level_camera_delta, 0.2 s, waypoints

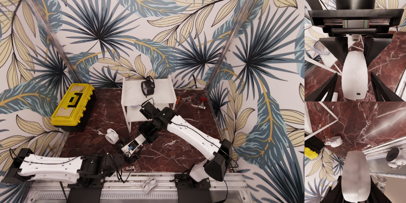R -54 659 269, -52 84 -12, 66 31 -68, 39. L -81 661 247, 56 35 75, 69 31 -66, 72. Camera 889, 1 78 62, 100 -1 0

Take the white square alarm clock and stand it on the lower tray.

R501500500501500500480 L502506498500503500493
